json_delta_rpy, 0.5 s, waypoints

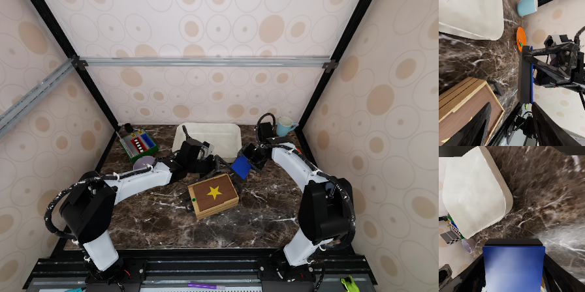R 394 -182 141, 35 35 -87, -49 -73 -49, 76. L 343 -79 159, 24 -83 -51, -8 -54 84, 61. Camera -58 -53 795, 64 -2 -77, -1 -100 1

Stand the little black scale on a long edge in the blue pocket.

{"right": {"position": {"x": 2.0, "y": -0.2, "z": 3.5}, "rotation": {"roll": -0.1, "pitch": -0.4, "yaw": -0.1}, "grip": 0.70}, "left": {"position": {"x": 5.6, "y": -9.0, "z": 26.7}, "rotation": {"roll": -2.5, "pitch": -4.5, "yaw": -1.1}, "grip": 0.67}}
